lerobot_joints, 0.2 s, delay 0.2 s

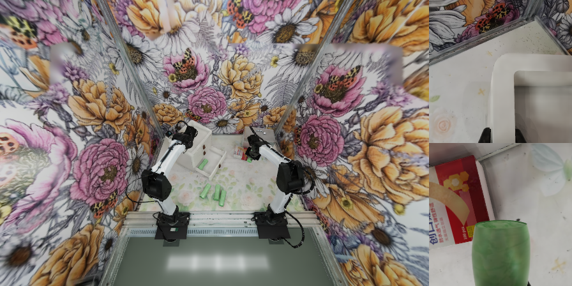R joints 13 104 81 -48 10 42, 405 -243 114, 34 -11 -93, -51 -86 -8, 23. L joints -17 98 97 -69 -44 -71, 387 306 261, 44 59 -68, 85 -51 11, 17. Camera -128 55 901, 65 -1 -76, -1 -100 1
{"right_j1.pos": 12.7, "right_j2.pos": 104.3, "right_j3.pos": 80.7, "right_j4.pos": -48.2, "right_j5.pos": 10.2, "right_j6.pos": 42.5, "right_grip.pos": 25, "left_j1.pos": -17.3, "left_j2.pos": 97.8, "left_j3.pos": 96.6, "left_j4.pos": -69.2, "left_j5.pos": -44.2, "left_j6.pos": -70.9, "left_grip.pos": 18}

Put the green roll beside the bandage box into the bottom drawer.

{"right_j1.pos": 27.2, "right_j2.pos": 109.3, "right_j3.pos": 91.4, "right_j4.pos": -45.3, "right_j5.pos": 5.4, "right_j6.pos": 59.7, "right_grip.pos": 11, "left_j1.pos": -17.3, "left_j2.pos": 97.8, "left_j3.pos": 96.6, "left_j4.pos": -69.2, "left_j5.pos": -44.2, "left_j6.pos": -70.9, "left_grip.pos": 3}
